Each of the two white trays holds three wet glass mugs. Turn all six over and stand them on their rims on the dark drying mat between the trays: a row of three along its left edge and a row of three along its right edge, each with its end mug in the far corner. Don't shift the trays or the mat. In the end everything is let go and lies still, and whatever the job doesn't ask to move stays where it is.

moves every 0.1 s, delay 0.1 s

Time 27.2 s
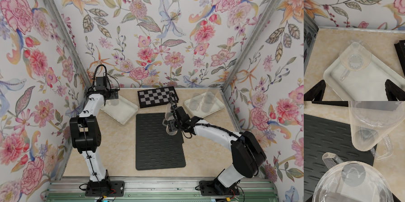C551 R538704368486579559597499525072 L429688418498574567600495508091

R502485491500500501520 L498528538503500500500
R501462485502500502500 L497532541503500500500
R504444482502501508500 L498525537503500500500
R504430482502502513500 L498517534504500500500
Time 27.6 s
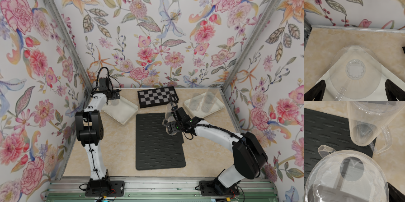C551 R540703365487581557597497525091 L428700427498575566600495508091

R503442487500504523500 L498508528505500500500
R501463489496504529500 L499506524504500500500
R499479491493504533500 L499501516503500500460
R493483491492503535500 L500498510503500500460
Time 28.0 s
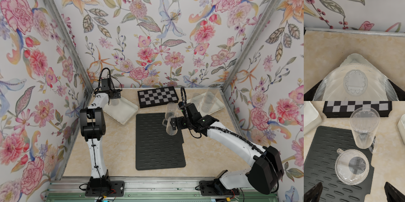C551 R543689361474577559596518520091 L427706435498574568600495508074

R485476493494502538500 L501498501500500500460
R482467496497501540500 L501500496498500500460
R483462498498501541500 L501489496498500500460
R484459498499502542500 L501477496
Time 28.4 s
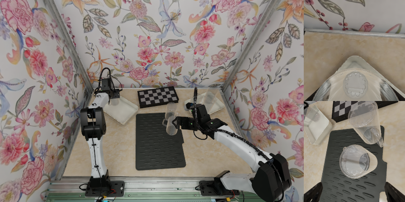C551 R542688359456571555589545512091 L427706436498574568600495508075

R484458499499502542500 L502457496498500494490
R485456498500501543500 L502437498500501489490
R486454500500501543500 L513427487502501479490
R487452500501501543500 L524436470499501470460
